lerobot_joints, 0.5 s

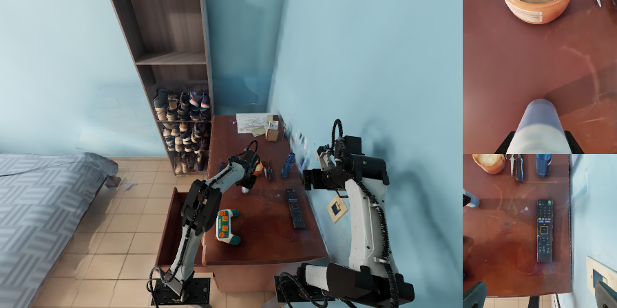R joints -14 77 98 -85 -7 -10, 270 -274 305, 45 1 -89, -3 -100 -2, 94. L joints -33 126 105 -50 -2 -7, 428 -41 77, 30 -15 -94, -44 -90 1, 39. Camera -96 43 839, 70 -1 -72, -2 -100 0
{"right_j1.pos": -13.7, "right_j2.pos": 76.7, "right_j3.pos": 97.5, "right_j4.pos": -84.8, "right_j5.pos": -6.6, "right_j6.pos": -10.2, "right_grip.pos": 100, "left_j1.pos": -32.9, "left_j2.pos": 125.6, "left_j3.pos": 105.1, "left_j4.pos": -49.7, "left_j5.pos": -1.9, "left_j6.pos": -6.7, "left_grip.pos": 42}

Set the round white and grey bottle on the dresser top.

{"right_j1.pos": -13.7, "right_j2.pos": 76.7, "right_j3.pos": 97.5, "right_j4.pos": -84.8, "right_j5.pos": -6.6, "right_j6.pos": -10.2, "right_grip.pos": 100, "left_j1.pos": -32.7, "left_j2.pos": 127.2, "left_j3.pos": 105.3, "left_j4.pos": -49.4, "left_j5.pos": -2.0, "left_j6.pos": -6.4, "left_grip.pos": 30}
